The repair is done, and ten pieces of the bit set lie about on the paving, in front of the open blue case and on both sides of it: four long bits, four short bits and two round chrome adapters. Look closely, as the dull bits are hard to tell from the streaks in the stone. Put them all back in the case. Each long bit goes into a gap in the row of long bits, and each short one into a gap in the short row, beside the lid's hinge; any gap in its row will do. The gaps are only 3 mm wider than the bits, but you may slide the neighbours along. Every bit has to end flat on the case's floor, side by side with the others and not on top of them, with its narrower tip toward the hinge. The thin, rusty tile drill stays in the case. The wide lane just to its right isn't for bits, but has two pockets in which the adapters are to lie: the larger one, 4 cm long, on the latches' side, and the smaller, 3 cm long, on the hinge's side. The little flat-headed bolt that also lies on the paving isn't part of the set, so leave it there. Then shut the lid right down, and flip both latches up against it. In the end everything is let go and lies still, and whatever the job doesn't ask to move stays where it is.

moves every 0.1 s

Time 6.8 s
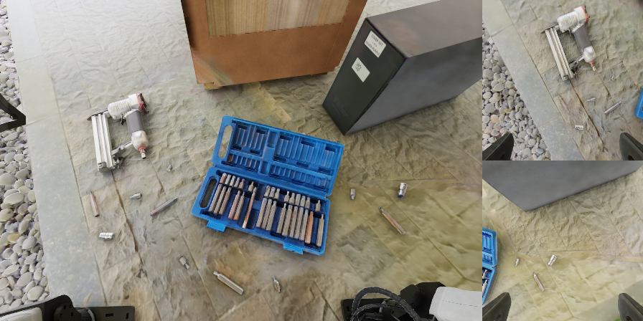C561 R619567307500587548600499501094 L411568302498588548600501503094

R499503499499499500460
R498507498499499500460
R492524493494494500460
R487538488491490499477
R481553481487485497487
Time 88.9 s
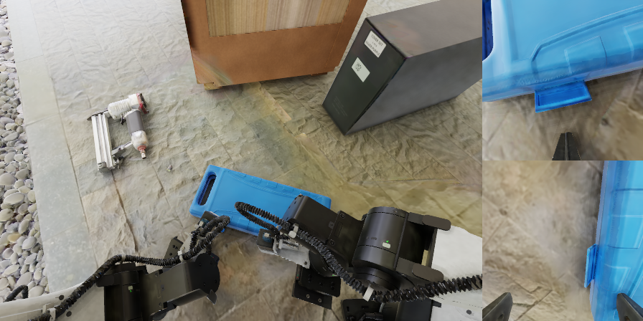C561 R533630260486599502529502596092 L485642273532576557587501450000

R480480484508526512500
R482485483510536514460
R489495487509544513460
R494505496509548512460
R491506503511548514460
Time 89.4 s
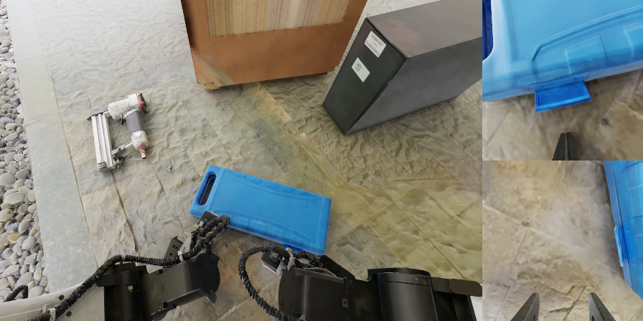C561 R532629250482597517559497581034 L485642273532576557587501450000

R489505508514548516460
R488505510516547517476
R490509514518548516494
R492511516520550516500
R494512523523551516500
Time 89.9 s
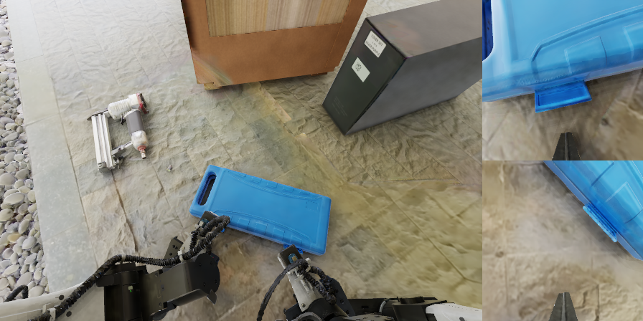C561 R532635249490590542590491542000 L485642273532576557587501450000

R494511527526551516500
R494509531524543515500
R490506531522535515500
R487500524517522515500
R486498519512514512500
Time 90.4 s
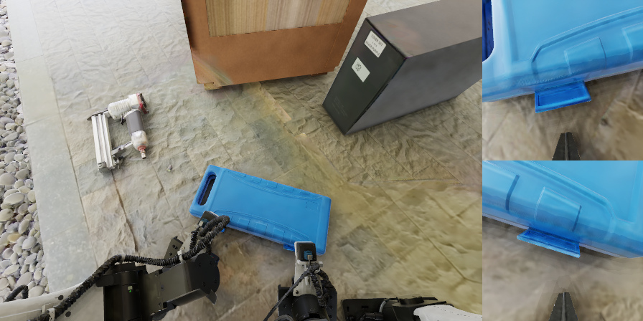C561 R534642257508579561600492497000 L485642273532576557587501450000

R487495512509507510500
R488494510507504507500
R490495508506502505500
R491495507505501504500
R491495507505501503500
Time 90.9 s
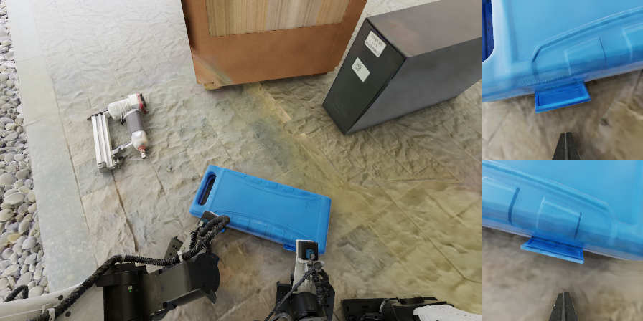C561 R533642258507578563600497493000 L485642273532576557587501450000

R492495507505501503500
R493496506505501502500
R494496503503500502500
R496498502
R498499501
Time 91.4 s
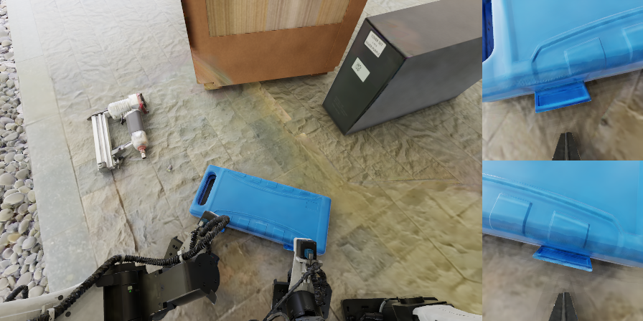C561 R531641260505575566600499492000 L485642273532576557587501450000

hold
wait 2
R500498500 L502497503
R500497501 L503494507
R501497505 L504494512
R503498510 L505497513
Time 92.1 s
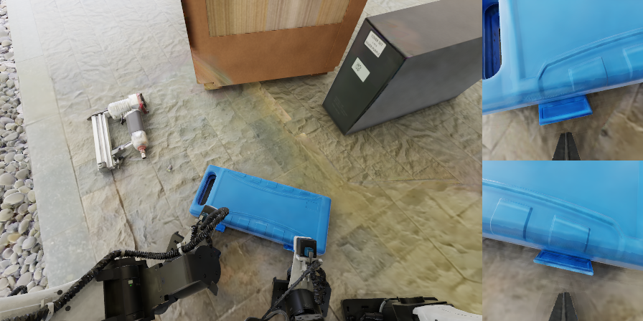C561 R531641261506575566600500491000 L486640276532575558588500452000

R504496511 L503499511
R504495511 L504500509500502502500
R505493509500497499500 L505499507500502502500
R507492508500497499500 L505496509
R507491507500497498500 L506492511
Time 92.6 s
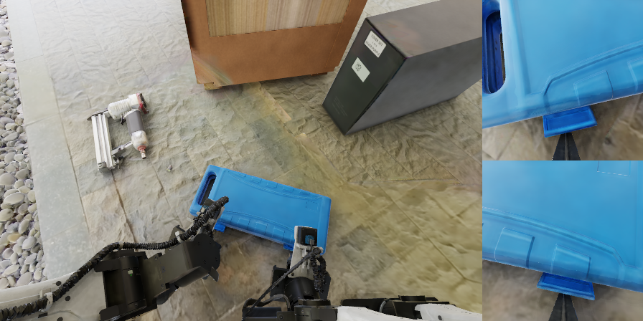C561 R531639265506575566599502489000 L486640278532577556587500450000

R508491506500497498500 L506489512
R508493505500497497500 L507488513
R509494504500497497500 L507488514504499499500
R509496502500497496500 L507488514504499498500
R509497501500497497500 L507489514505498498500
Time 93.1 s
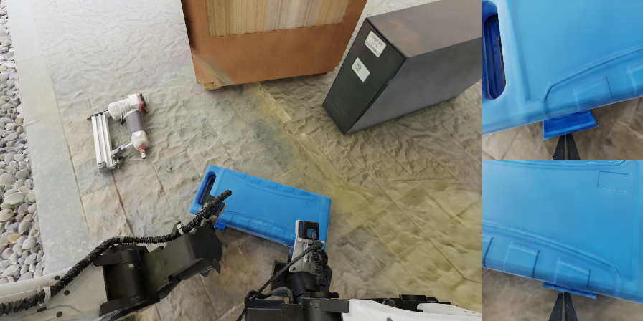C561 R531636267504575566599503490000 L486638279532578554586500449000

R509499500500497496500 L506490511505498498500
R509499500500498496500 L505494507504499499500
R509499500500498496500 L502497505503499500500
R509499500500498497500 L502498505
R509500500500498497500 L502498504
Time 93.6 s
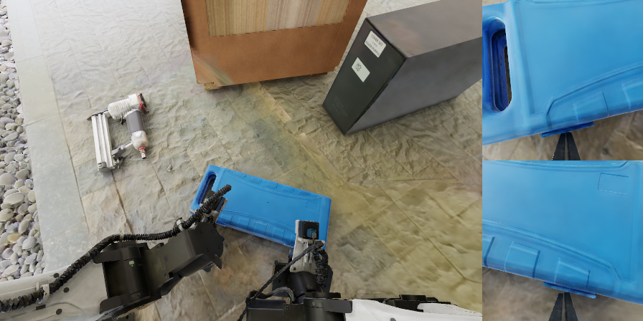C561 R531636267504575566600503491000 L487637281533576556587500450000

R508500500500499497500 L501499503
R506501500500499497500 L501500502
R504501500
R504501500
R504501500
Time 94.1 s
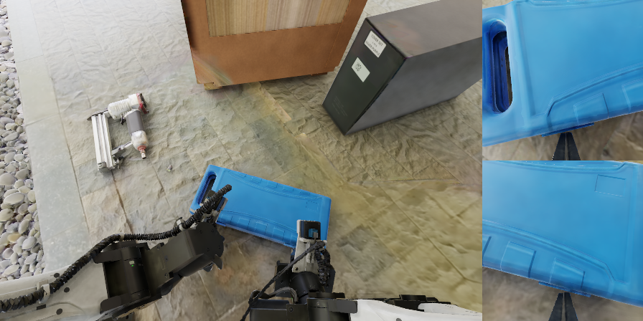C561 R532636267504575566600502493000 L487637281532576557587500450000

R504501500
R504501500
R504501500
R503501500
R503501500
R503501500 L501499501
R503501500
R502501498 L500499500
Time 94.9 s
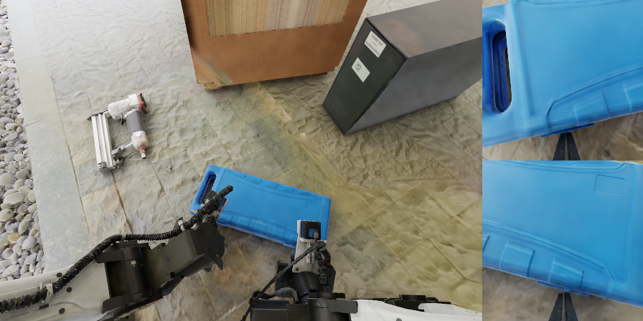C561 R532636267504575566600501493000 L487637281532576557587501450000

R501501497 L500499498
R498500489 L497499490
R496500482 L495499482
R491490477 L491489477
R484480476500503504500 L487482473
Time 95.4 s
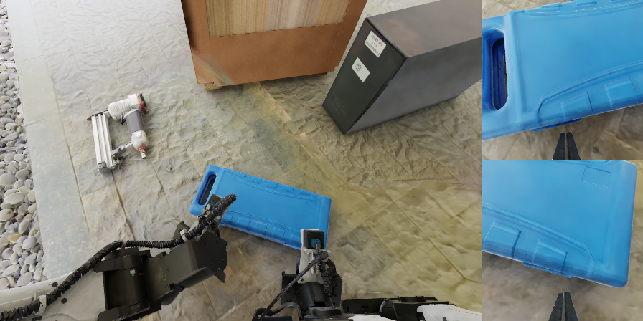C561 R535635263508574567600494495000 L490633279535572560587500450000

R480471482499504507540 L482480476496499502540
R483471487499504507540 L480484481494499506540
R490480492498504505525 L481494485494499508526
R491485493498503506500 L481502486493500508500
R488490493497502507500 L481509486493501508500
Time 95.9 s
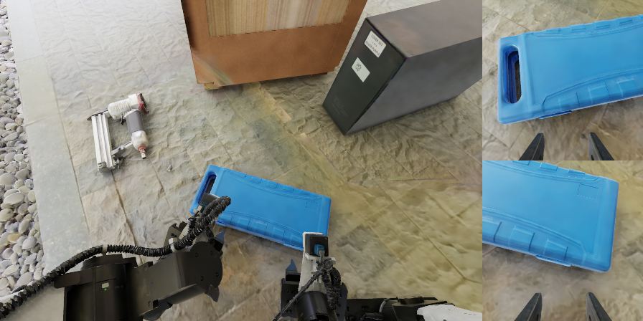C561 R534628260510573568599492493039 L489624277535570562587499451039

R485492493497502508500 L483510487494501507500
R482494493497501509500 L486508488494501505500
R482495493497501510500 L487507488494501504500
R482495493497501510500 L488507488494501504500
R482495493497501510500 L489508489495501504500
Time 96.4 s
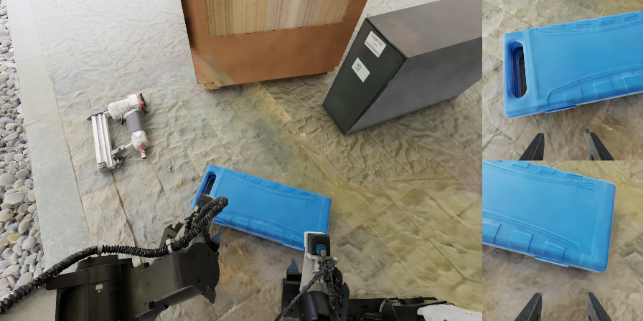C561 R534627260510573568600493493039 L487624276534571561588500452039

R483496493497501509500 L491510490495502505500
R488499494497501506500 L492510492495502505500
R493502496498501504500 L494508494497501504500
R495503497498501503500 L496505497
R496502498 L499502499
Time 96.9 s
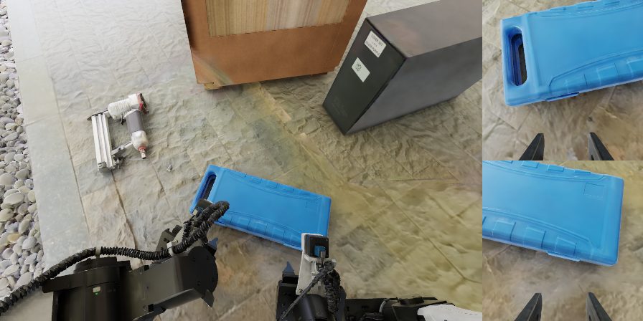C561 R531626259507575566600499492039 L485626274531575558587501451039

R496502499
R497501500
hold
hold
hold
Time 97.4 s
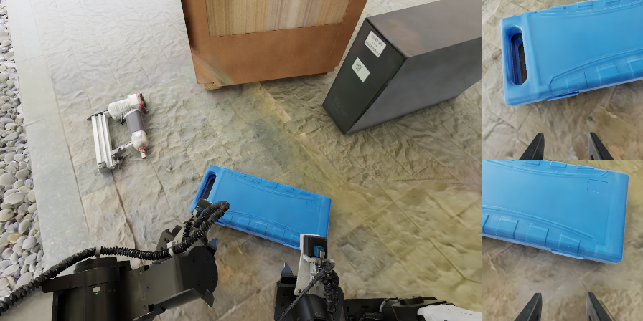C561 R530626258505575566600500492039 L485626274531575558587501451039

hold
hold
hold
hold
hold
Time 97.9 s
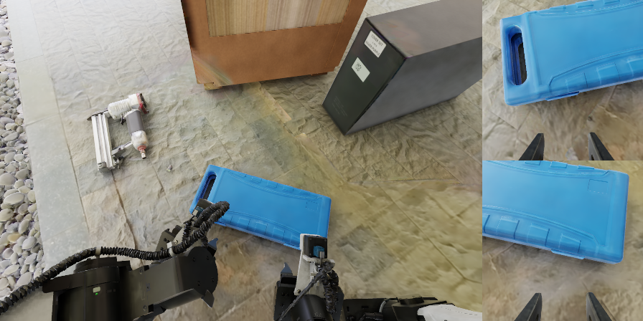C561 R530626258505575566600501492039 L485626274531575558587501451039

hold
hold
hold
hold
hold
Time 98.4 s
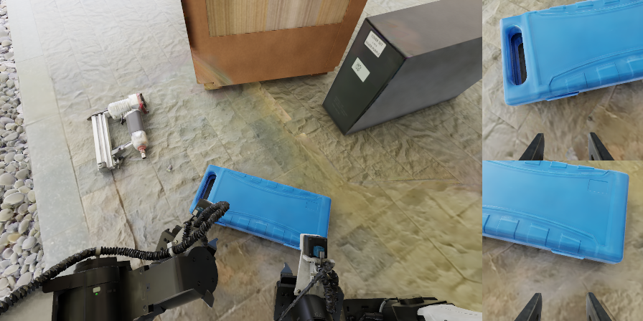C561 R530626258505575566600501492039 L485626274531575558587501451039

done
